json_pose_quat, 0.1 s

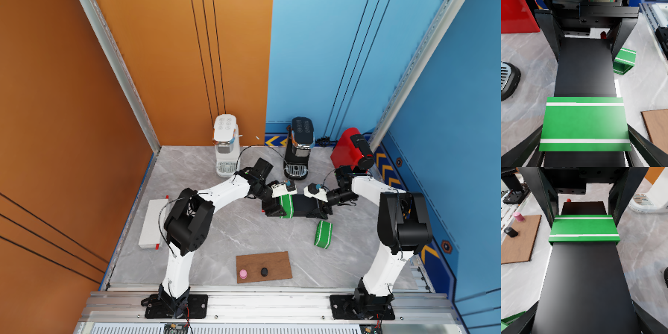R 337 -163 87, 1 80 -60, 100 -1 0, 81. L 337 -63 102, -2 -70 -72, -100 1 2, 88. Camera -123 59 877, 64 1 -76, 1 -100 0
{"right": {"position": [0.337, -0.163, 0.087], "rotation": [0.313, -0.636, -0.628, -0.320], "gripper": 0.081}, "left": {"position": [0.337, -0.063, 0.102], "rotation": [0.273, 0.655, -0.655, 0.260], "gripper": 0.088}}

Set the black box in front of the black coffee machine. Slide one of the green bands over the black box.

{"right": {"position": [0.336, -0.163, 0.087], "rotation": [0.313, -0.636, -0.629, -0.319], "gripper": 0.039}, "left": {"position": [0.338, -0.082, 0.105], "rotation": [0.283, 0.642, -0.657, 0.274], "gripper": 0.047}}
